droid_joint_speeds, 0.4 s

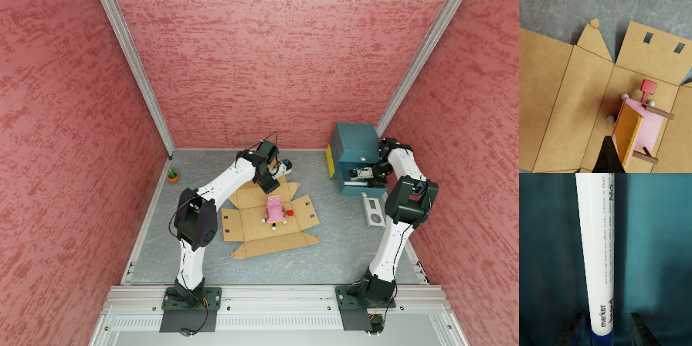R joints -18 129 116 -70 -3 -104, 451 -440 94, 13 -1 -99, 99 -5 13, 38. L joints -34 113 104 -58 11 25, 371 16 168, 21 -37 -90, -88 -48 0, 0. Camera -130 85 869, 64 -2 -77, -1 -100 2

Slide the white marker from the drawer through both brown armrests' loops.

[0.00, 0.01, 0.01, -0.01, 0.00, 0.00, 0.59, 0.00, 0.00, 0.00, 0.00, 0.00, 0.00, 1.00]
